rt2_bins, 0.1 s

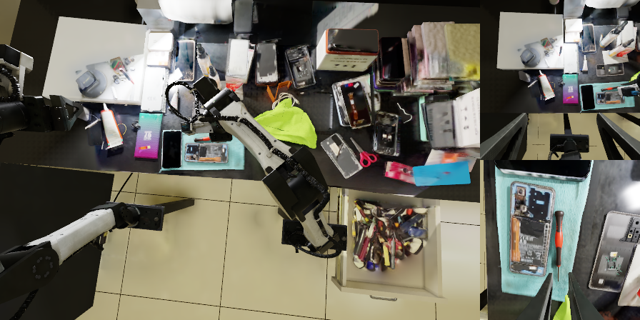R 308 41 56, -7 24 -97, 98 22 -1, 22. L 272 357 324, 49 1 -87, 1 -100 0, 94. Camera 134 -83 759, 13 6 -99, 9 -99 -4

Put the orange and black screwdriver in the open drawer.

0 128 128 128 128 128 128 195 128 128 128 128 128 128 0
